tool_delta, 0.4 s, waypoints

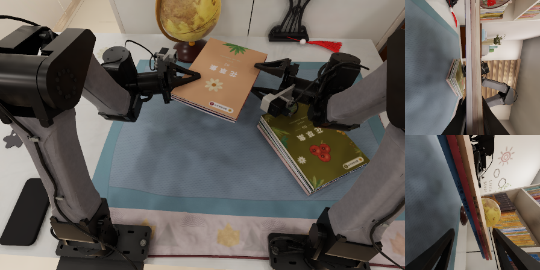R 133 418 420, -89 6 45, 5 -97 23, 67. L -28 407 412, 99 1 12, 1 -100 -3, 18. Camera 548, -2 86 51, 100 2 0

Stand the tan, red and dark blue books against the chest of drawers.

R496514524494504478501 L500500500500500500482
